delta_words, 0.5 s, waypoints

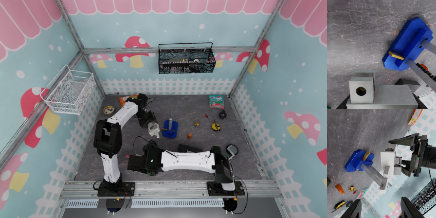R -47 685 307, -1 56 83, -53 -70 47, 51. L -71 765 483, 46 89 -1, 83 -43 35, 64. Camera 876, 0 78 63, 100 0 0

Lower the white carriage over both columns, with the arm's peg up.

R left 1 up 3 near 3 tipaway 1 ccw 2 tipright 4 open 1 L right 11 up 17 near 44 tipnear 12 ccw 6 tipright 2 close 13
